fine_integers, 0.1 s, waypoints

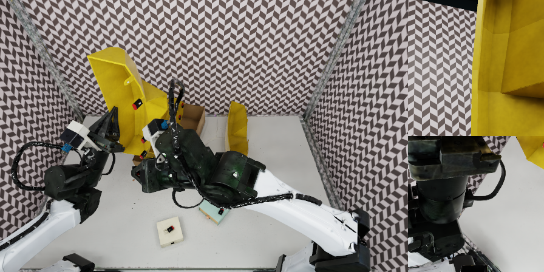R 166 94 401, 31 82 -48, 53 -57 -62, 13. L 298 165 468, 66 -39 65, -45 -89 -8, 3. Camera -117 -60 870, 64 1 -77, 0 -100 0
16616,9392,40114,-21080,-4381,-6876,1312,29793,16465,46831,11199,-3764,24899,286

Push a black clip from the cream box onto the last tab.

17371,8523,47524,-19321,-2099,-7232,0,29750,16415,46820,11232,-3657,24961,0
